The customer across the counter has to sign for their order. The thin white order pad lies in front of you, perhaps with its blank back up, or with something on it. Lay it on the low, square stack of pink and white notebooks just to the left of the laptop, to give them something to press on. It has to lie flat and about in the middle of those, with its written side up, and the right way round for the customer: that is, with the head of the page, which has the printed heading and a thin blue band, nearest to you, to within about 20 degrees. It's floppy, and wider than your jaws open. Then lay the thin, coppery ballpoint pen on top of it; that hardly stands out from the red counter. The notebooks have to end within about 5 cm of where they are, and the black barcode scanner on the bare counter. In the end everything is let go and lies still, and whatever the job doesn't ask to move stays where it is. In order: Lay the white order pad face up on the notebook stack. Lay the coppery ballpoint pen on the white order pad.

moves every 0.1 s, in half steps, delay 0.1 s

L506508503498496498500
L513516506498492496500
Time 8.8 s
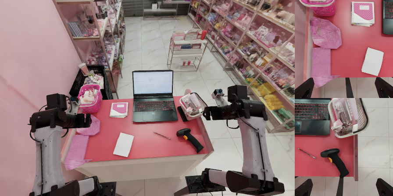C550 R586646346495587549600502507095 L412648336498589546600499506095

L527536511495480487493
L542550517494470483493
L550556522496460479489
L552556526498452480493
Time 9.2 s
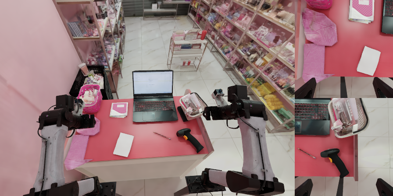C550 R586646346495587549600502507095 L417655337501591540599494512087

L536540522502456482500
L534536524502454484493
L535542526500452482493
L534540524500458486500
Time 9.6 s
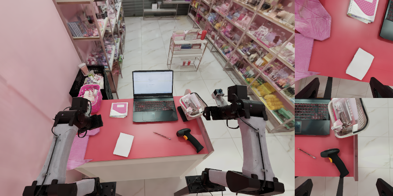C550 R586646346495587549600502507095 L425664339501593537594486530077

L538550524496456483493
L539554528496452483494
L536548524496458485500
L538554524494456485493
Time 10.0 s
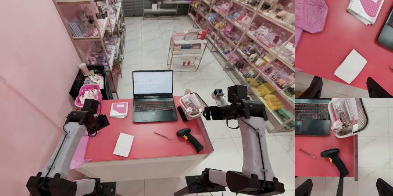C550 R586646346495587549600502507095 L432672342502594534586481547069

L539556526494452485493
L534550522495460487500
L538556522493458487493
L540556522493454487493
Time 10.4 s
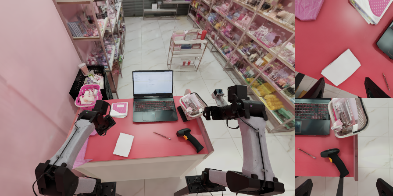C550 R586646346495587549600502507095 L439680345503595530575477562061

L536550520493458489500
L540558520491456489494
L540560520491452489494
L536552516493460491500
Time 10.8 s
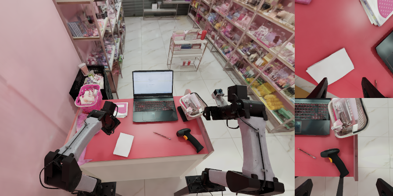C550 R586646346495587549600502507095 L445687348504596527563476574053

L538558516491458491500
L534556516491456491500
L534554516491458491500
L531548511491464493500
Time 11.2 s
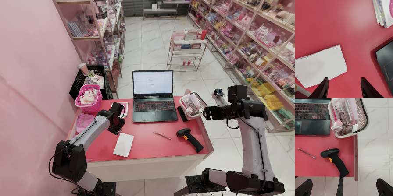C550 R586646346495587549600502507095 L453697351505597523545477586050

L527538509492468495500
L523532507494472495495
L519526506494476495500
L515520508496480498500
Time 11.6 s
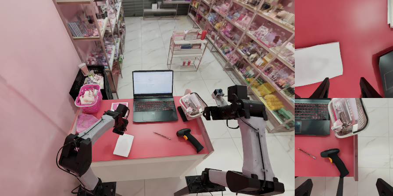C550 R586646346495587549600502507095 L456703352505598521533479592048

L513516506496484498500
L516514504496486500500
L516514504496488500500
L516514504496488500500
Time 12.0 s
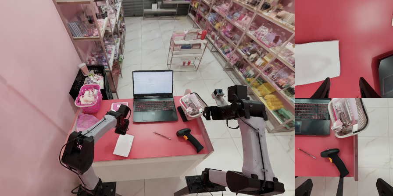C550 R586646346495587549600502507095 L459706353505598520525479595046

L512510503496490500500
L508504503496492500500
L504500502
L504500500
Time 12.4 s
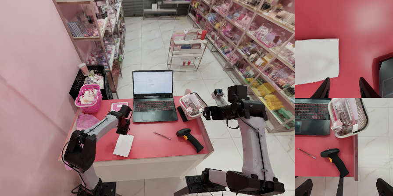C550 R586646346495587549600502507095 L460708354505598519521480596046

hold
hold
hold
hold
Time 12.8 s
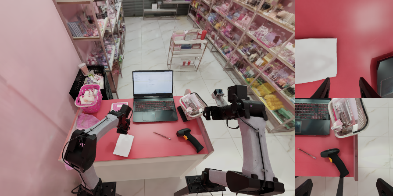C550 R586646346495587549600502507095 L460708355505598520520480596046

L500500496
L498502496
hold
hold
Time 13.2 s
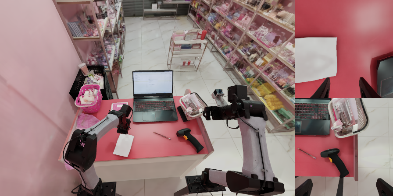C550 R586646346495587549600502507095 L461708355505598519519480596046

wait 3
L502526498500504500500
L506548499500506500500
L508562499500508500500
L508558499500508500500
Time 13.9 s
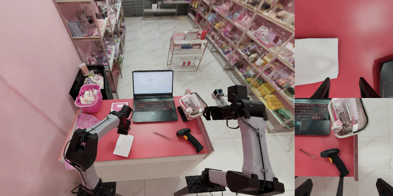C550 R586646346495587549600502507095 L461711354504598518520482596046

L506544503504508498500
L506534505504506498500
L504530502504506498500
L502528502
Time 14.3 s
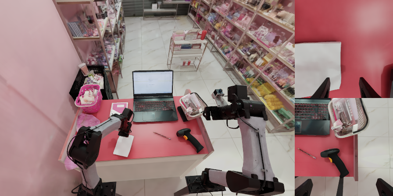C550 R586646346495587549600502507095 L461717354504598518521482596046

L500528498
L500526498
L500528496
L500528496
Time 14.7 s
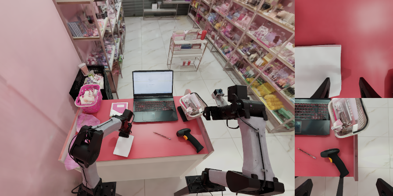C550 R586646346495587549600502507095 L461721354505598518521481596046

L500526496
L500524496
L500524496
L500524496
L500524496
L500524496
L500522496
L500522496
L500522496
L500522496
L500522496
L500522496
L500522496
L500522496
L500516496
L500508496
L500508496500504500460
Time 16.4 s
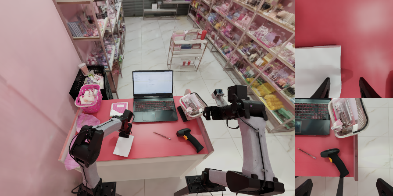C550 R586646346495587549600502507095 L461721354505598518522481596046

L500508496500504500460
L500506500502502500475
L500504500502502500492
L500504500502502500492
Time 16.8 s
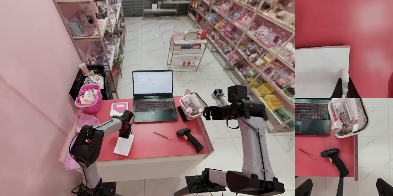C550 R586646346495587549600502507095 L461722354505598518522482596009

L500504500502502500492
L500492500
L500480500
L497450490
L494418481
L492384465
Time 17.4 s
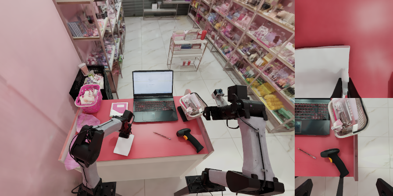C550 R586646346495587549600502507095 L461722354505598518523482596009

L487358450
L484350440
L479354433
L478382439
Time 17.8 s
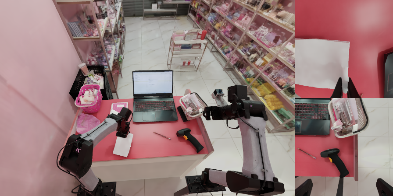C550 R586646346495587549600502507095 L461704348506598520524479595009

L480406447496496502492
L484440462496496502492
L489460475496496502492
L492468485
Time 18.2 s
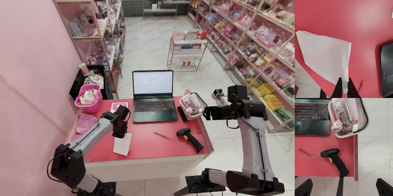C550 R586646346495587549600502507095 L459694342506598519525481595009

L493470489
L495470493
L495470493
L496472496504496498492
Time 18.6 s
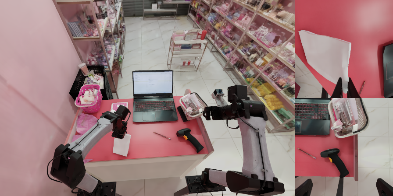C550 R586646346495587549600502507095 L459693341505598517525483595009

L498478498504496498492
L500488502
L500496504
hold
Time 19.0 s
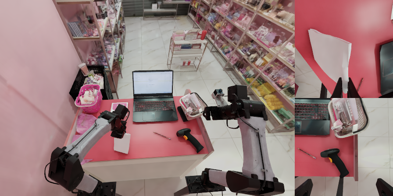C550 R586646346495587549600502507095 L458689340506598518523481595009

hold
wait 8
L497496512502500500492
L496486522506498501492
L489474545512496501492
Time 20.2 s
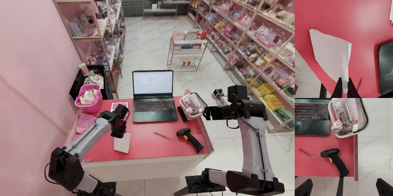C550 R586646346495587549600502507095 L458689340505598519523481595009

L483464563516494502492
L477468562516492502492
L472478569516492504492
L472486575518494504492
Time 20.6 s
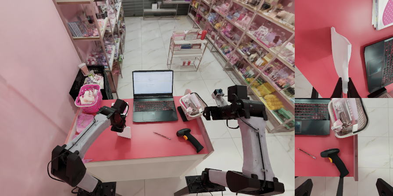C550 R586646346495587549600502507095 L457683349505596527519472594009

L472486589520494502492
L471490595522494502492
L473492600526494501492
L475494604526494501492
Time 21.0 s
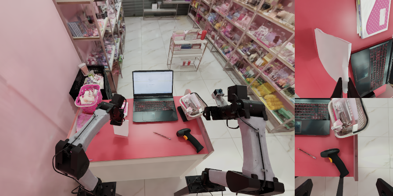C550 R586646346495587549600502507095 L454682360503594534515466593009

L479496580522496500492
L481492584522496500492
L478490586524496501492
L475488602526496499492
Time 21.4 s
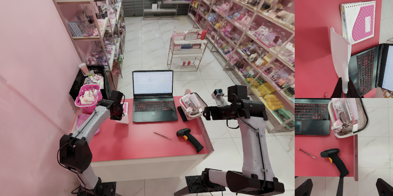C550 R586646346495587549600502507095 L451682373501590543512457590009

L477492582522496500492
L477490584524496501492
L478484588526496501492
L475480604530496499492
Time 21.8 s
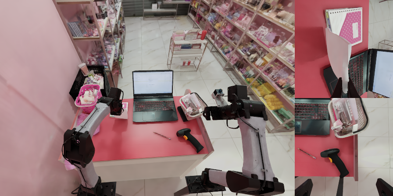C550 R586646346495587549600502507095 L448683384500586550508450586009

L477484586524496501492
L475486586524496501492
L476482590526496499492
L473480604530496499492
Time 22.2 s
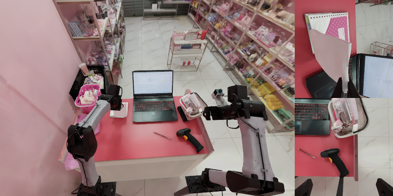C550 R586646346495587549600502507095 L446682394499582557506443582009

L475482584524498499492
L475480586526498499492
L476478590526498499492
L475476604530496499492
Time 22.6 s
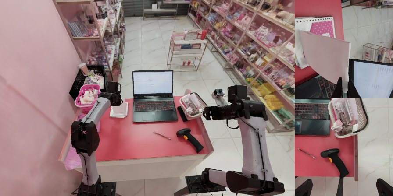C550 R586646346495587549600502507095 L442681407498576565502435576009

L477480584526498499492
L475482582526498499492
L475476586526498499492
L473470604532496500492
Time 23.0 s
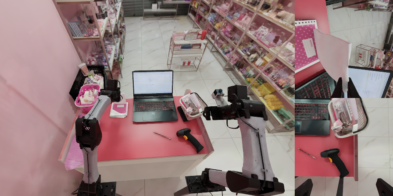C550 R586646346495587549600502507095 L440681417497571570500430571009

L477476580526498499492
L479488578526498501492
L479494584526500501492
L480490590530500501492
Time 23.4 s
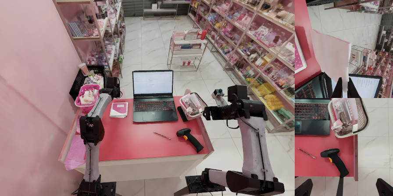C550 R586646346495587549600502507095 L438680431496563578497422563009

L480514574522500500492
L482534554514500502492
L489534513502502500492
L492532477494502499492
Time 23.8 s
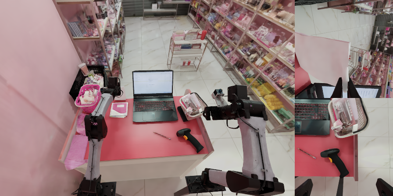C550 R586646346495587549600502507095 L436686440495559581497419559009

L496520443490502499492
L499514415484502500492
L501514416484502500492
L499516415488502501492
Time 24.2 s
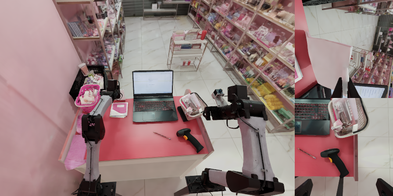C550 R586646346495587549600502507095 L436688432495562578496422562009

L501512416494502499492
L503504422
L506492426504502498492
L508482430510502499492
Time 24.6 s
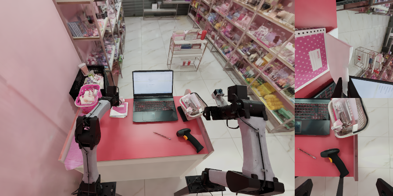C550 R586646346495587549600502507095 L435695416495570571496429570009

L509478441512502499492
L508486445516500500492
L507498451518500498492
L507502458516500498492
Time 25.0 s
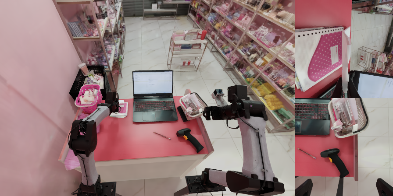C550 R586646346495587549600502507095 L436698404495571570497430571009

L506512466516500498492
L507514477518500498492
L506506483518500498492
L507506489516502498492
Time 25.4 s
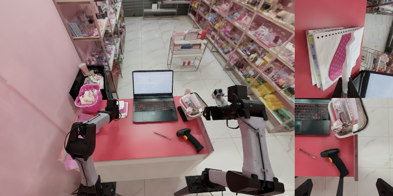C550 R586646346495587549600502507095 L436707396495572569497430572009

L507500495518502498492
L505502494516502498492
L505504492514502498492
L506502497514500498492
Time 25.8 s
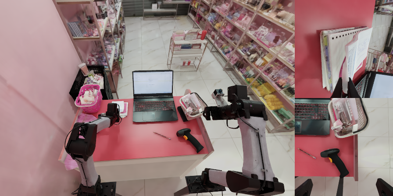C550 R586646346495587549600502507095 L437711393495571571497429570009

L506502497512500499492
L506502497510500499492
L505506494508502499492
L505506494508502499492
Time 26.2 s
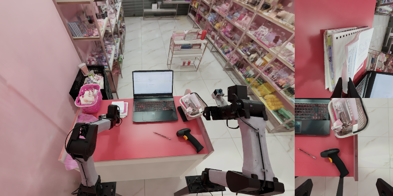C550 R586646346495587549600502507095 L437713392494568573496427568009

L505510492506502499492
L505512492
L505512494
L505510494
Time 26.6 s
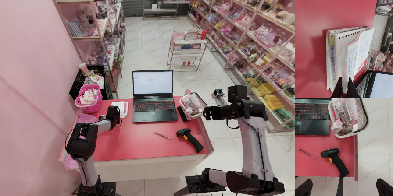C550 R586646346495587549600502507095 L437714392495567574496426567009

L505508494
L505510494
L505510494
L505510494
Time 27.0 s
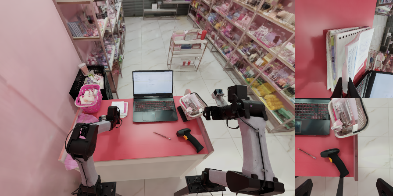C550 R586646346495587549600502507095 L437714391495567574496426567009

L502508496
L502504498
hold
hold
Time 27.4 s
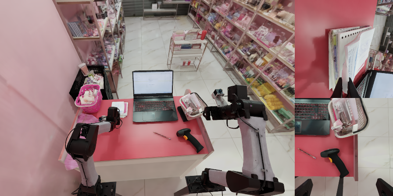C550 R586646346495587549600502507095 L437715391495566575496425566009

hold
hold
L506504497
L513504495
L513504495
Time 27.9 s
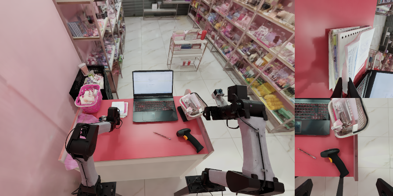C550 R586646346495587549600502507095 L438715391495566575496425566009

L515502496
L513502495
L508502497
L502502496
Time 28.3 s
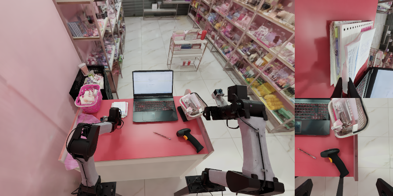C550 R586646346495587549600502507095 L440715390496566575497425566009

hold
L494502499
L494500499
L494500499
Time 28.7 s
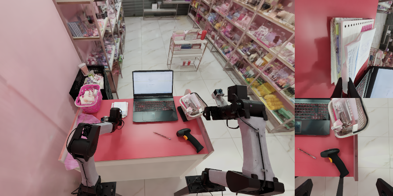C550 R586646346495587549600502507095 L441715390497566575497425566009

L494500499
L494500499
L496500500
hold
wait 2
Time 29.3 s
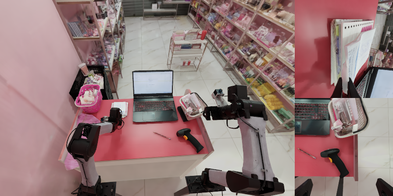C550 R586646346495587549600502507095 L441715390496566575497425566009

hold
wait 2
L500500500500500500522
L500500500500500500522
L500500500500500500518
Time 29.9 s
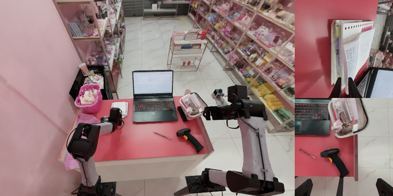C550 R586646346495587549600502507095 L440715390495566575497425566021

hold
hold
hold
L503494494
